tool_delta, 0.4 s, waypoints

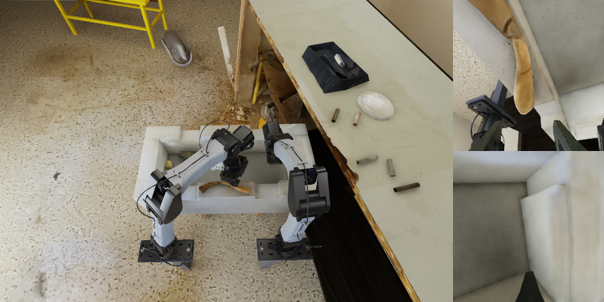R 249 904 506, 40 88 24, 91 -39 -10, 0. L 45 830 379, 22 97 -9, 41 0 91, 56. Camera 1181, 0 86 52, 100 0 0

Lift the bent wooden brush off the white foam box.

R484501552474498499500 L502498559502502498499
